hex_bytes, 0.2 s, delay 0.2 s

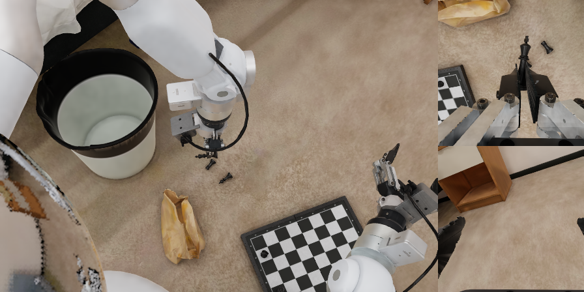R 385 827 388, 53 16 84, 75 37 -54, 101. L -21 948 461, -6 100 -6, -14 5 99, 8. Camera 1142, 0 89 45, 100 0 0

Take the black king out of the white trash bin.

8008008008008008000006BD727A427DD83B6D8FFF
